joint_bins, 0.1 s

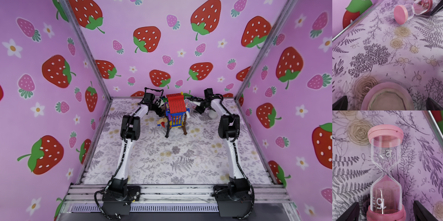R joints 5 154 139 -47 -21 -55, 611 -194 28, 41 37 -83, 86 -47 21, 65. L joints -11 154 130 -24 41 38, 601 70 34, 35 -75 -57, -91 -42 -1, 94. Camera -124 55 882, 64 0 -77, 0 -100 -1

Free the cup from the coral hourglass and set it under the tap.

128 128 128 128 128 128 163 128 128 128 128 128 128 238
